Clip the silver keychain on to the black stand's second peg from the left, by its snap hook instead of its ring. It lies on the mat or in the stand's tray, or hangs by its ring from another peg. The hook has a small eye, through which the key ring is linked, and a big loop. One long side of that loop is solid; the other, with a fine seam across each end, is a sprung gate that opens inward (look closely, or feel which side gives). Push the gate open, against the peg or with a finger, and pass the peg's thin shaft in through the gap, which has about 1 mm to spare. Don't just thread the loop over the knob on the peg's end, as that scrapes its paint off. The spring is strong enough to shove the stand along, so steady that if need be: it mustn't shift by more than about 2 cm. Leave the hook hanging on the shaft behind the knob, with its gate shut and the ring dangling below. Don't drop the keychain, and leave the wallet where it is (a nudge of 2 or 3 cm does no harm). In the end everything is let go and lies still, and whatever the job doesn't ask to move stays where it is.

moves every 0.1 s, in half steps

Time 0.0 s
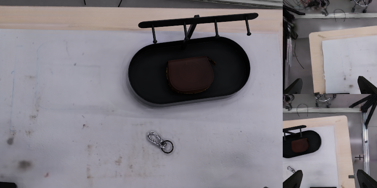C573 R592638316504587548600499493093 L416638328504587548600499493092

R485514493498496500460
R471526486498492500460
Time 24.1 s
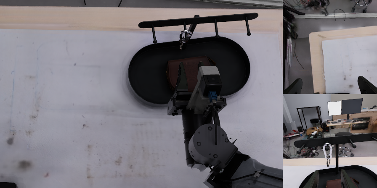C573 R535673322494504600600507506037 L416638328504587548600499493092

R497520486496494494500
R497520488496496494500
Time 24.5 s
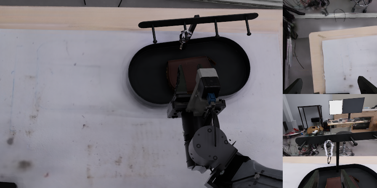C573 R535674321492505600600505508037 L416638328504587548600499493092

R502510494
R500506498
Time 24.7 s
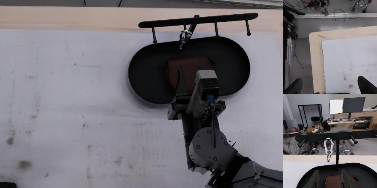C573 R535675320492506599600504508037 L416638328504587548600499493092

hold
hold
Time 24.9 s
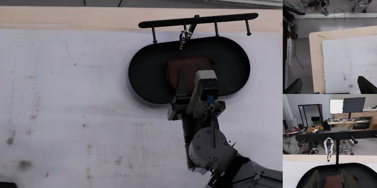C573 R535675320491506599600504508037 L416638328504587548600499493092

hold
hold
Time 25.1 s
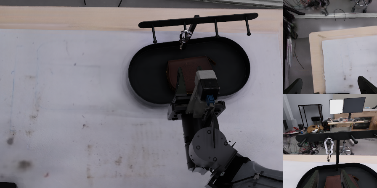C573 R535675320491506599600504508037 L416638328504587548600499493092

hold
hold
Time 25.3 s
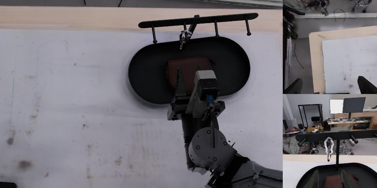C573 R535676320491506599600503508037 L416638328504587548600499493092

hold
hold
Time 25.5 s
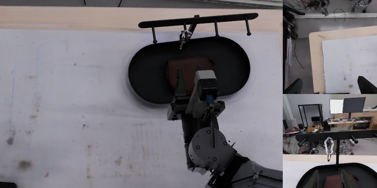C573 R535676320491506599600503508037 L416638328504587548600499493092

hold
hold
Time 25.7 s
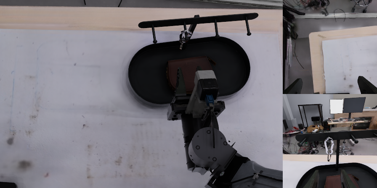C573 R535676320491506599600503508037 L416638328504587548600499493092

hold
hold
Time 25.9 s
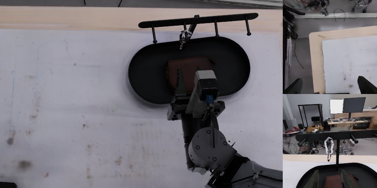C573 R535676320491506599600503508037 L416638328504587548600499493092

hold
hold
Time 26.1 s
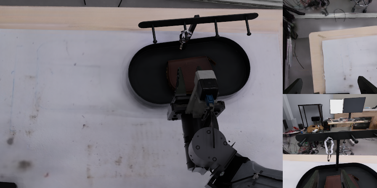C573 R535676320491506599600503508037 L416638328504587548600499493092

hold
hold
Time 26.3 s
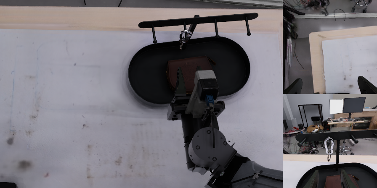C573 R535676320491506599600503508037 L416638328504587548600499493092

hold
hold
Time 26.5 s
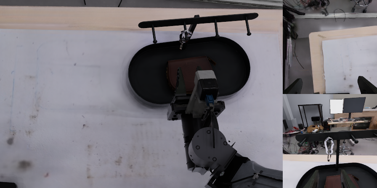C573 R535676320491506599600503508037 L416638328504587548600499493092

done
